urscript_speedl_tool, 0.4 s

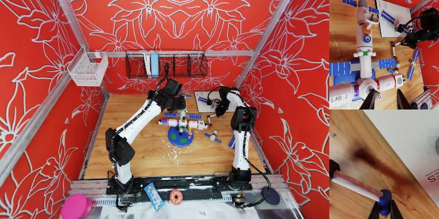R 428 826 634, 1 100 -2, 61 1 79, 16. L 104 571 502, 53 72 45, 84 -52 -16, 31. Camera 863, 0 77 64, 100 -1 0

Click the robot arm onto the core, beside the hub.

speedl(in_tool([0.015, -0.005, -0.108, 0.07, 0.32, -0.04]), a=5) # right
rq_move(255) # right
speedl(in_tool([-0.004, 0.071, 0.063, -0.01, 0.00, -0.01]), a=5) # left
rq_move(172) # left
